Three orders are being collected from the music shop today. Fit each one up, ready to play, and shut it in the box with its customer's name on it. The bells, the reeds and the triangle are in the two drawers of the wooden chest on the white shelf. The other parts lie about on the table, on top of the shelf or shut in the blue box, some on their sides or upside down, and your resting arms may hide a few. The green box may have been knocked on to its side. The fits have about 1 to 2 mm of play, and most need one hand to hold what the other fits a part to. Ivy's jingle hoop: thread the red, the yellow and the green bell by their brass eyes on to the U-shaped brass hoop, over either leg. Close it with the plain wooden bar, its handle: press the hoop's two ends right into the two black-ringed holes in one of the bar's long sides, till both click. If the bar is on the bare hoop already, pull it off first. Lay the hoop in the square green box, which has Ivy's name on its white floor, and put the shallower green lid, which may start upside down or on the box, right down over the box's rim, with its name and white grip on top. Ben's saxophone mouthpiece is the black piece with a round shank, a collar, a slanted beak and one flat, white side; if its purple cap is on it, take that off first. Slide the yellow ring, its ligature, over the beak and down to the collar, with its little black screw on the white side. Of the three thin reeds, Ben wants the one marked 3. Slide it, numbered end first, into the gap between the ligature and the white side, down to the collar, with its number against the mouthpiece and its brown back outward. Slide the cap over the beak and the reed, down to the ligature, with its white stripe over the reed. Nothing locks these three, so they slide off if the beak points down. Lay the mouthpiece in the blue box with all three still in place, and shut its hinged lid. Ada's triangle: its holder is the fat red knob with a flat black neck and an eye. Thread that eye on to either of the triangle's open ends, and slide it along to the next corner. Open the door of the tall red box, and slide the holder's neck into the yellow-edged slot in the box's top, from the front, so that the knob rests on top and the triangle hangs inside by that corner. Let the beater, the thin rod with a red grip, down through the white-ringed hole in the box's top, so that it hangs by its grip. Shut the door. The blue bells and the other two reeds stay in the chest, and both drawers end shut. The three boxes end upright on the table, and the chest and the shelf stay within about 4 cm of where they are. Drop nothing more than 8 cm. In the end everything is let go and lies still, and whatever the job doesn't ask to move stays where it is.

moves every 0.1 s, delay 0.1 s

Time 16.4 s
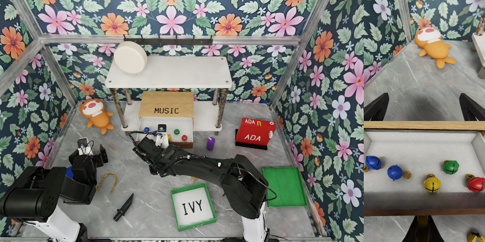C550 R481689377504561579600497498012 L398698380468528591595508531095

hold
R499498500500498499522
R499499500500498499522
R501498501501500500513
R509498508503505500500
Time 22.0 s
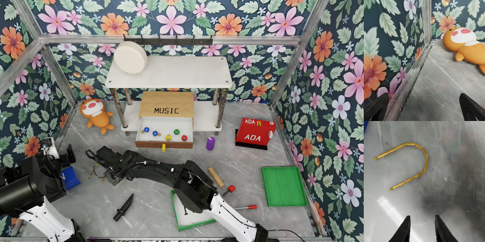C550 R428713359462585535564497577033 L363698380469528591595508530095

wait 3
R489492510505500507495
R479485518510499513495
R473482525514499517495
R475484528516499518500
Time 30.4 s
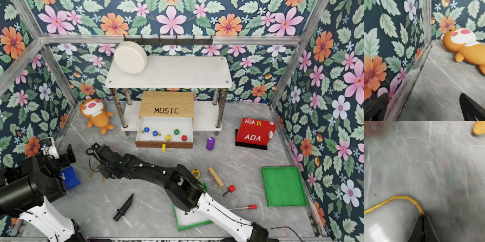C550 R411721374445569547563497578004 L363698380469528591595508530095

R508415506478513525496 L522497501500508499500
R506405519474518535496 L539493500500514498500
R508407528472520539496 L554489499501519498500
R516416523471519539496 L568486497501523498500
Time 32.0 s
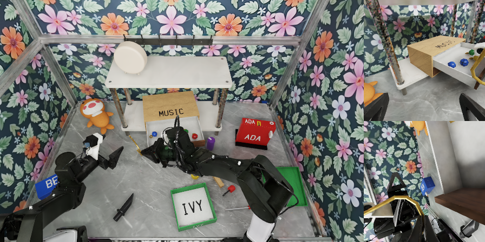C550 R461679362412540527535591479004 L432673370554511583583508445095

R541476466489501516497 L557496449498528498500
R529480476494500512497 L555496449499527498500
R521487481496500508497 L553495450499526498500
R512490488499499506497 L546498460498521499500
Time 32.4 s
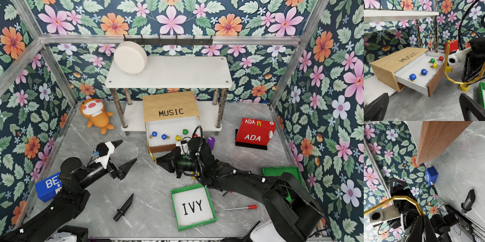C550 R473676353409533525524591466004 L450667356577505564563512424095

R507491491501499504497 L539499468498517499500
R505490494502499504497 L530505483496510500500
R505490495502499503497 L524507494495506500500
R505490495502499503497 L513505502496502500500
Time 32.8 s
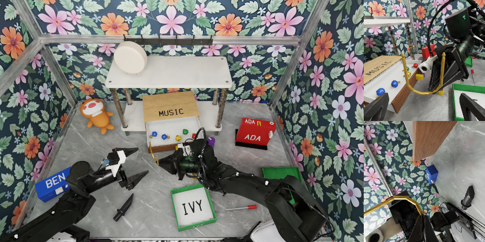C550 R475677351409532525522591465004 L463666346588504548547511413095

R505490495502499503497 L505499503
R503491495502499503497 L501493501
R501494496 L501492500
R500498498 L501494500
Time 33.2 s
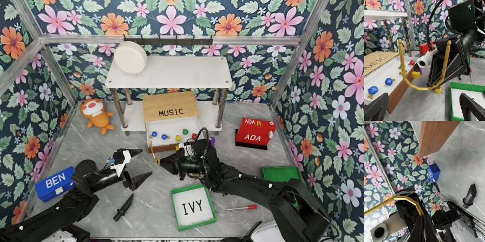C550 R476674350408530525520592466004 L465668347588506547546509412095

L501494500
L501495499
L501497499
L501498499
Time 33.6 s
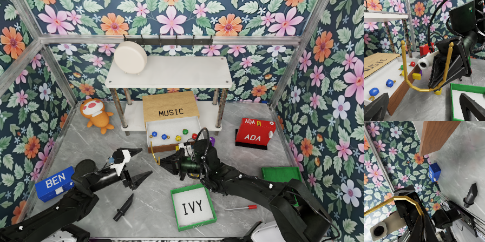C550 R476674350407529524520592467004 L465667347588505547547509412095

hold
hold
hold
hold
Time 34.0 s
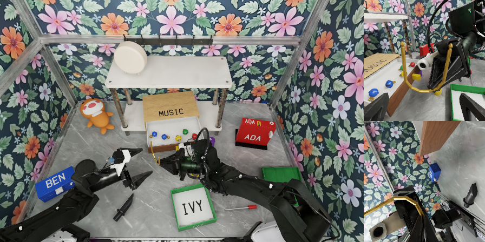C550 R476674350407529524520592466004 L465667347588505547546509412095

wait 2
L504498504502499502500
L508495508505498504500
L511495510504498504500
L511502511501498504500
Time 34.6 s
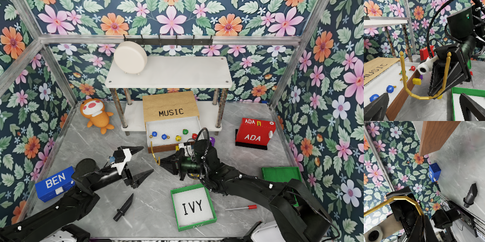C550 R476674350407529524520592466004 L467663348588503547546513412095

L509509510499498503500
L508511509498498503500
L505508506
L505504504
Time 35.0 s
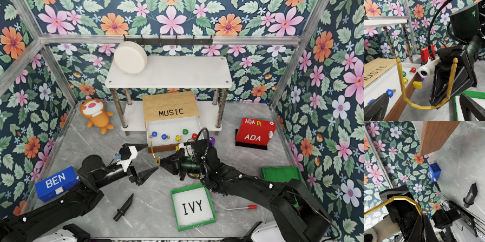C550 R476674350407529524520592466004 L470664350588505548547513413095

L506504503500500501500
L507507504499501502500
L507507504
L504505503
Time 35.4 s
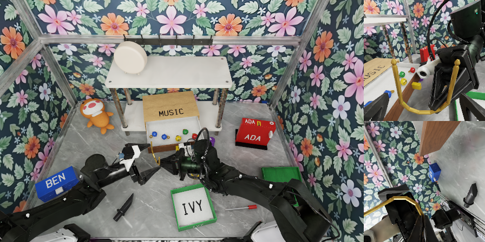C550 R476674350407529524520592466004 L472664351588506547546512412095

L502504501
L501503501
L501503501
L500503501
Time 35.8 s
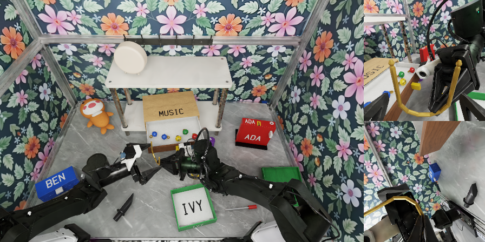C550 R476674350407529524520592466004 L473665351588506547546512412095

L500503501
L500503501
L500502501
hold
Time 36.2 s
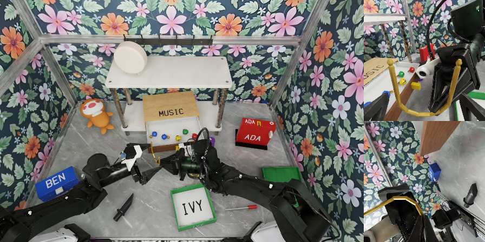C550 R476674350407529525520592467004 L473665351588506547546513412095

hold
hold
hold
L500501500500501500491
L500500500500501500491
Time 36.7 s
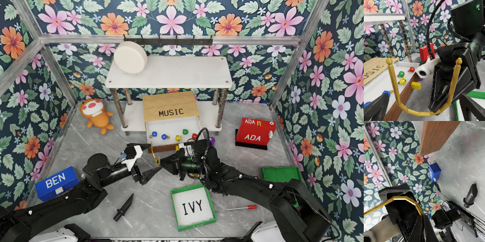C550 R476674350408529525520592466004 L473665351588507547546513412093

L500500500500501500482
L500499499500500500482
L500499499500500500482
L500500499500500500482
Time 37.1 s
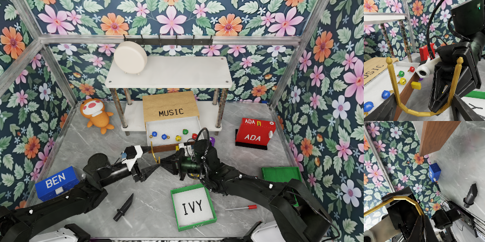C550 R476674350408529525520592466004 L473666351588507547546513412070

L500500500500500500482
L500500500500500500491
L500499500500500500491
L500500500500500500491
